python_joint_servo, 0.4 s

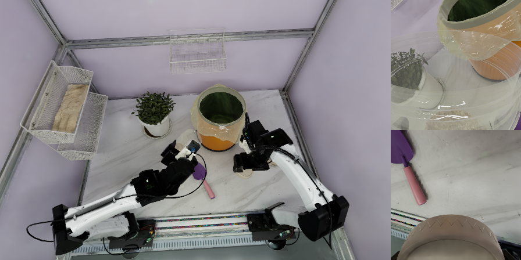R joints 20 75 72 -84 -15 14, 186 -187 182, -5 26 -96, 10 -96 -26, 79. L joints -66 68 61 -29 -46 5, 245 56 282, 89 -22 -41, -41 -77 -48, 77. Camera -90 11 983, 51 -1 -86, -5 -100 -2
right.servo_j([0.354, 1.311, 1.263, -1.467, -0.264, 0.252])
right.gripper.move(0.079)
left.servo_j([-1.146, 1.190, 1.067, -0.505, -0.806, 0.083])
left.gripper.move(0.077)

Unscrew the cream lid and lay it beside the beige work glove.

right.servo_j([0.250, 1.268, 1.111, -1.413, -0.118, 0.195])
right.gripper.move(0.037)
left.servo_j([-1.034, 1.399, 1.362, -0.516, -0.716, 0.439])
left.gripper.move(0.036)
